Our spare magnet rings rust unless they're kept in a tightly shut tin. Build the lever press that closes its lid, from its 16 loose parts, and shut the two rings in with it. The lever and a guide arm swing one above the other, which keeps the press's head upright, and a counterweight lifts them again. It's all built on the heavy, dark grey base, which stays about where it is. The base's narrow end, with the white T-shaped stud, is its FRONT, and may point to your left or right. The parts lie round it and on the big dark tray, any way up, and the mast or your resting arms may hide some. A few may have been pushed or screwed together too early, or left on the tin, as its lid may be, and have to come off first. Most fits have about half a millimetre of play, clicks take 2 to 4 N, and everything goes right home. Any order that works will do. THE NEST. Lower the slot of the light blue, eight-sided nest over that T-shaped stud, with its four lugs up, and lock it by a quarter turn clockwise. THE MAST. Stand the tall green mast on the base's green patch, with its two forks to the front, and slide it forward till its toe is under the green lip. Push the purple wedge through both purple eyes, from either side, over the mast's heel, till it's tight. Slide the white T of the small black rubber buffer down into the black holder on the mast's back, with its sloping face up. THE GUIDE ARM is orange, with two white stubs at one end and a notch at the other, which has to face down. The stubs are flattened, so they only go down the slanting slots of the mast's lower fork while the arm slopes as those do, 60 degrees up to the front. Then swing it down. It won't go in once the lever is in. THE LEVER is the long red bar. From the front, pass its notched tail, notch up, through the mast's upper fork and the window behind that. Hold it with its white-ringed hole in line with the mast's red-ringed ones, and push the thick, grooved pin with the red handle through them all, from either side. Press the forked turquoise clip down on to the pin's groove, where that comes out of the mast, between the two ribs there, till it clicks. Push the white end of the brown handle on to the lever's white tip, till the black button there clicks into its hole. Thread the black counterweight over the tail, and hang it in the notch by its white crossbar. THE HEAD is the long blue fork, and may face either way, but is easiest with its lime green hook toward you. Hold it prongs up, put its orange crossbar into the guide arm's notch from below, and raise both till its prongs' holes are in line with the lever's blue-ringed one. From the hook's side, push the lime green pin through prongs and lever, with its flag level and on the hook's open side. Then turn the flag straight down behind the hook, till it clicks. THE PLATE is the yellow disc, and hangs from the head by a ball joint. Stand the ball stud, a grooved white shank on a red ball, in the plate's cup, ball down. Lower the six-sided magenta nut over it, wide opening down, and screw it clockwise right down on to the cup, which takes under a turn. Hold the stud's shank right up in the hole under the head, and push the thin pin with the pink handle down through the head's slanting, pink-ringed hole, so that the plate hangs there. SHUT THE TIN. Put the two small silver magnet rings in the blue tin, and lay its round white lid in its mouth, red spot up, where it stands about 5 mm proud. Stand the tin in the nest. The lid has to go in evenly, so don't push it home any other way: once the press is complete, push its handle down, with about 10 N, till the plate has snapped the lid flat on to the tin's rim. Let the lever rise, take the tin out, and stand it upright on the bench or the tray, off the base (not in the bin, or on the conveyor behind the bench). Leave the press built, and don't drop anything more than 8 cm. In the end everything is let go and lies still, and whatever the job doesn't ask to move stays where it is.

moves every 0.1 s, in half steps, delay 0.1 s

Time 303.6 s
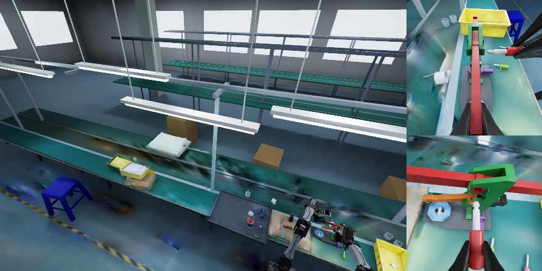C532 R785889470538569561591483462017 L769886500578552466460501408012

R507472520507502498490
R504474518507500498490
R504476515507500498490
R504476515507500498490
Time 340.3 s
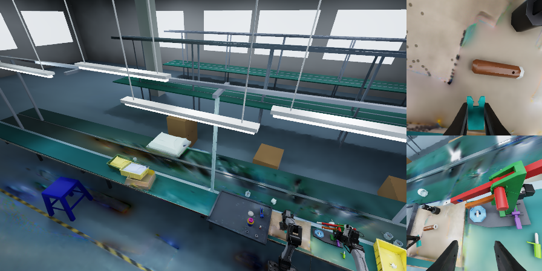C532 R772880469511562578585535460049 L690923508525594525597478487021

R446516540531512535500 L530458537521476458490
R464506535526512529500 L525460531519480464490
R465502541528512533500 L530454537521480461490
R460494550533512537500 L532450541524478458490
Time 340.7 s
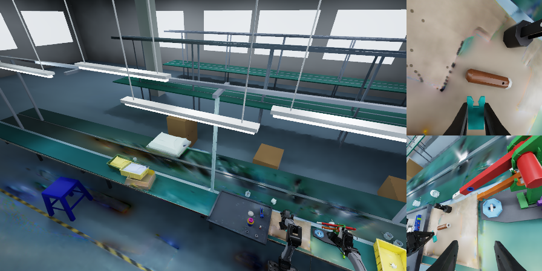C532 R763886472504557582577551462049 L693921511533589531594466497021

R444504553532508544500 L532444544526476452490
R440506555532506548500 L533438549526474447490
R442498554530506550500 L532432551529474444490
R442496552529504551500 L533426549529474444490
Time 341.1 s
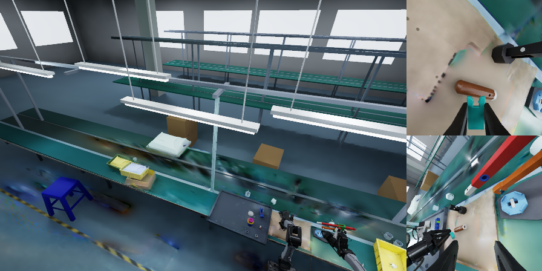C532 R753891478494547588564569467049 L696919516543580541586450507021

R440488548528502550500 L532422548529476444490
R440486545526498552500 L530418547532476444490
R438484541524496552500 L528418540530476443490
R435484537524496552500 L526420532529478444490
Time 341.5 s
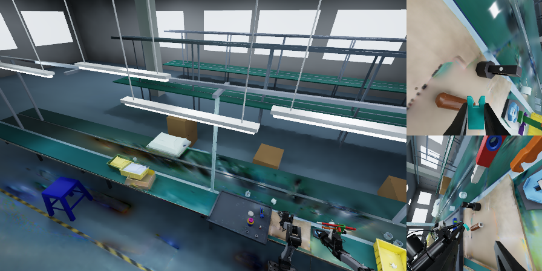C532 R743895483484538591545585473049 L699916521552567553572432516021

R431484533521492553500 L521422528526478447490
R430482531521488553500 L518424526527480450490
R431480533519488551500 L516430519524482453490
R426482533516486552500 L512438514522484457490
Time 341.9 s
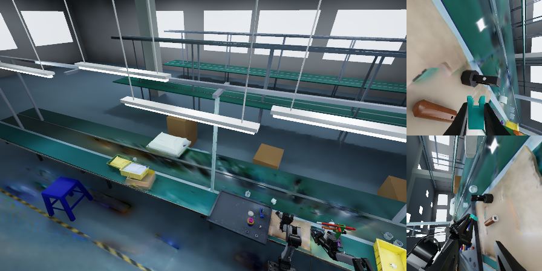C532 R733898487474528592524594478049 L701911525557552564553418521021

R423490540512486548500 L507446510520484463490
R426498547507486545500 L504454508518486469490
R437494548504488538500 L504460505516488475490
R441478566509490532500 L500464503515488476490
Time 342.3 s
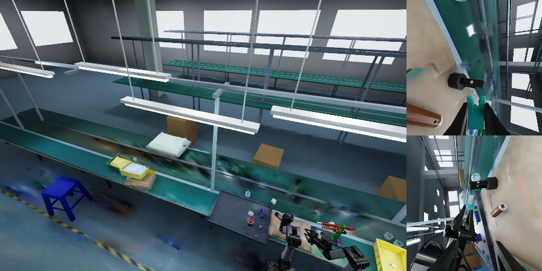C532 R723905491463525590506597476049 L701907526559541570537410522021

R444470576511492526500 L500468500515488479490
R453478567510494520500 L498472499516490482490
R462484559507494515500 L498472499515490483490
R469486552504496511500 L497470498515490483490
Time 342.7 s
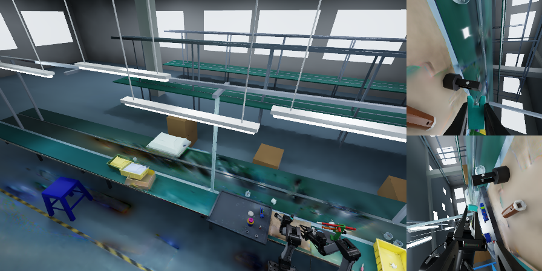C532 R716904500459519589496597477049 L701906526558536573528407524021

R474486545504496508500 L497470498513490485490
R475490541502496507500 L497472498513490485490
R478498533501498506500 L495474496513490485490
R480504530 L496476495514492488490
